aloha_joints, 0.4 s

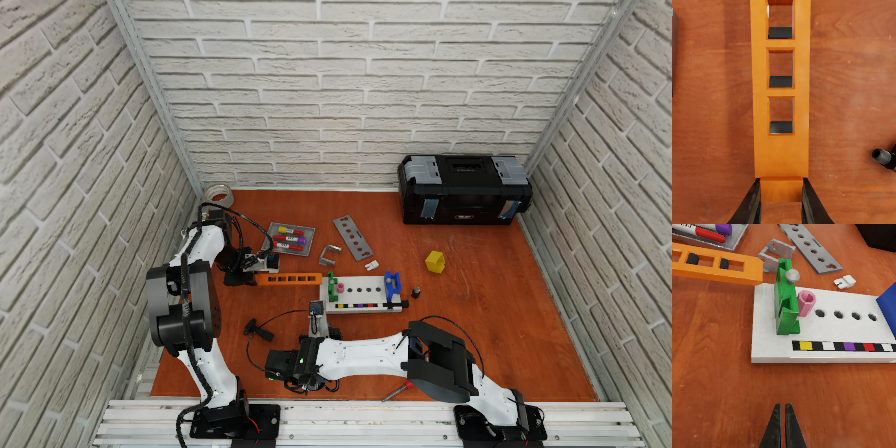R joints 81 132 98 -57 56 77, 208 97 60, 81 -15 -57, -3 -98 21, 3. L joints 10 105 75 -59 19 98, 340 309 71, 7 -31 -95, -100 -3 -6, 26. Camera -118 80 895, 62 0 -78, 0 -100 1
[0.175, 1.831, 1.312, -1.026, 0.327, 1.716, 0.27, 1.409, 2.304, 1.713, -1.000, 0.985, 1.340, 0.03]

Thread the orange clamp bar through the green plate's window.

[0.171, 1.844, 1.290, -1.056, 0.350, 1.722, 0.00, 1.410, 2.311, 1.723, -1.016, 0.988, 1.348, 0.03]
